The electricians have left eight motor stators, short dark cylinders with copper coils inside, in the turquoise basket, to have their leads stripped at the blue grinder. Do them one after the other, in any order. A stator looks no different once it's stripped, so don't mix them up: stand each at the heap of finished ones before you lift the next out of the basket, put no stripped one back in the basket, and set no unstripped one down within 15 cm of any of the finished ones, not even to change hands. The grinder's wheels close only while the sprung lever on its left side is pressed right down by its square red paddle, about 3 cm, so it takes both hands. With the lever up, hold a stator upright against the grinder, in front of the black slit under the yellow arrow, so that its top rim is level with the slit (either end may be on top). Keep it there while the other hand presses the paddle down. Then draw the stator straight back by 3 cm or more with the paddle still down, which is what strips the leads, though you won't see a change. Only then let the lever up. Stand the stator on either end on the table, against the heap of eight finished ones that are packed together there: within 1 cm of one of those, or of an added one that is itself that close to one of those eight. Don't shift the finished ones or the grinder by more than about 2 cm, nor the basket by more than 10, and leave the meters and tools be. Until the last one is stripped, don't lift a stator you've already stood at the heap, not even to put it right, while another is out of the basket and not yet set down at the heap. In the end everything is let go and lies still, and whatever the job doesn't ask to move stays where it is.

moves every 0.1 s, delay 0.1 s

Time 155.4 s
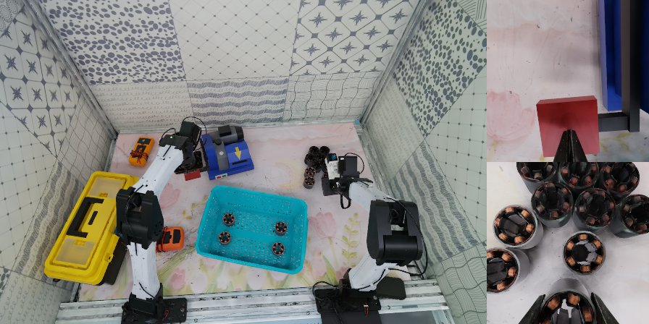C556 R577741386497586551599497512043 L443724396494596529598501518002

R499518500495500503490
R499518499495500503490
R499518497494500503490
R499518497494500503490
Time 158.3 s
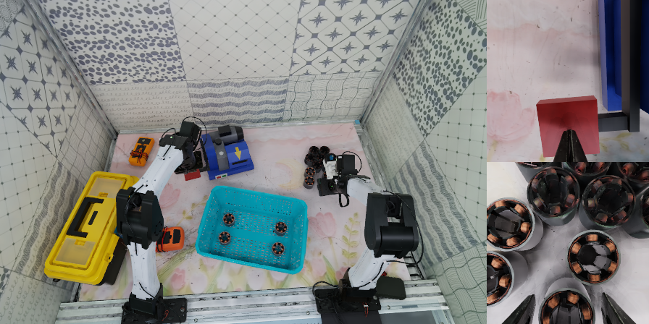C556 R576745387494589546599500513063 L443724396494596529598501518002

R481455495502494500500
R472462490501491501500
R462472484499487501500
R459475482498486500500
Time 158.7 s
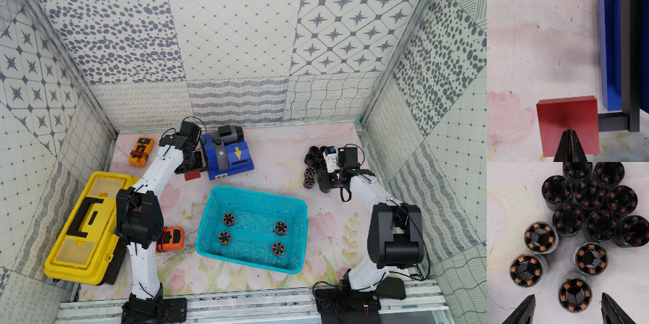C556 R572732387491586549598500517063 L443724396494596529598501518002

R461473484499486500500
R462470486500486500500
R462469486501486500500
R462470485501486500500
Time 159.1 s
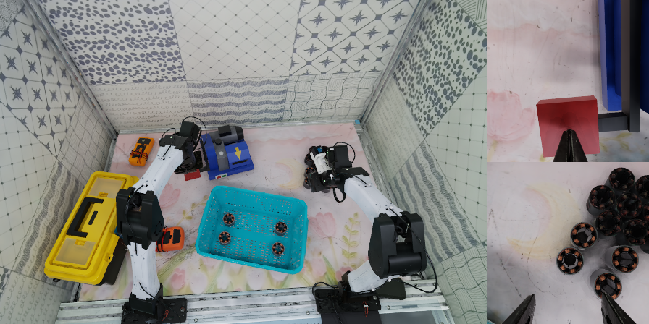C556 R560725383484587548595500531063 L443724396494596529598501518002

R461473483501486500500
R462474482501486500500
R461477480500486500500
R461478479501486500500
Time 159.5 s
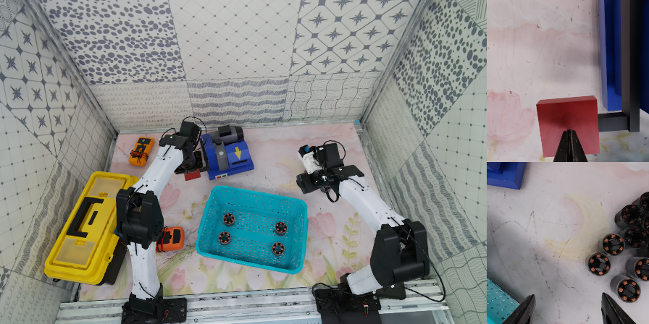C556 R548718379477586546590500544063 L443724396494596529598501518002

R461481477501486500500
R461483476501486500500
R462486475501487500500
R462487474502487500500
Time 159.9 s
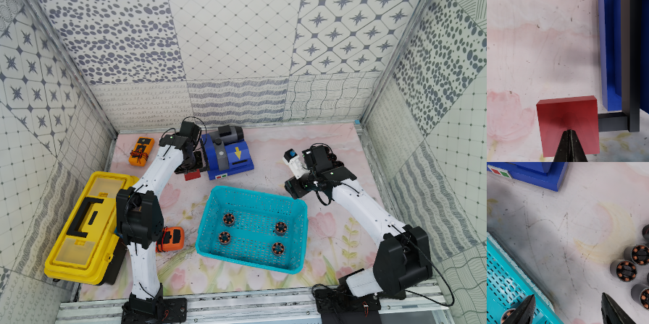C556 R535714372470585543582500557063 L443724396494596529598501518002

R463490473502487500500
R464493473502488500500
R466499473502488499500
R467503473502489499500
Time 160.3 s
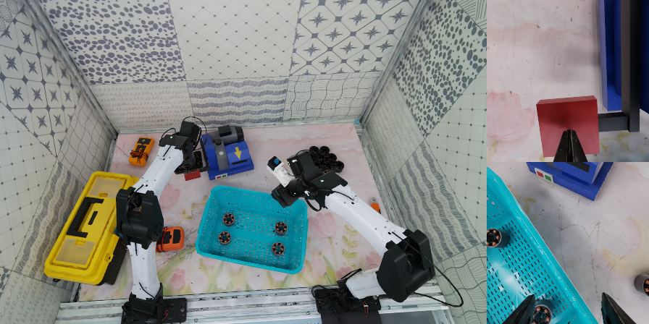C556 R522711364462584539572500569063 L443724396494596529598501518002

R467507474502489499500
R466507477503490499500
R466509480503490500500
R465512481503490500500
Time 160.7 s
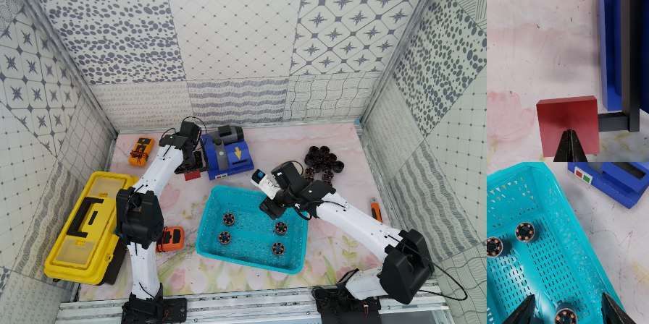C556 R510712354457584533561500579063 L443724396494596529598501518002

R466518483503490499500
R465522484503490499500
R465524485503490499500
R465523486503490500500
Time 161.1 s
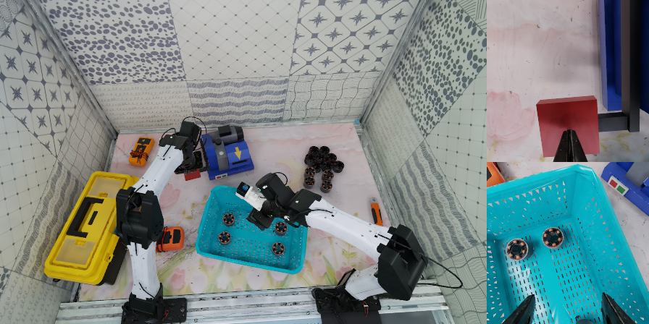C556 R499717347452583528550499587063 L443724396494596529598501518002

R464523486503489500500
R463523486504489500500
R475517491503492500500
R477515492504492500500
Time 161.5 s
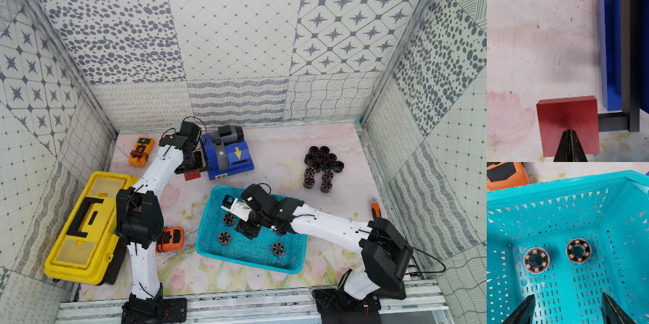C556 R488723341449583523540499592063 L443724396494596529598501518002

R479513493504493500500
R477515491503492499500
R483512492502494499500
R486508495503497500500
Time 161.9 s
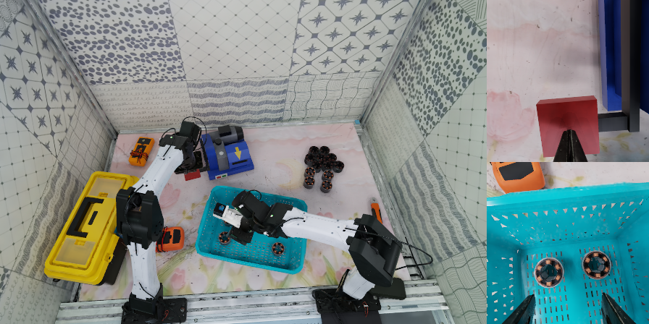C556 R483728338448583520533498594063 L443724396494596529598501518002

R485503497503498501500
R484504497503499501500
R487507497
R488504499
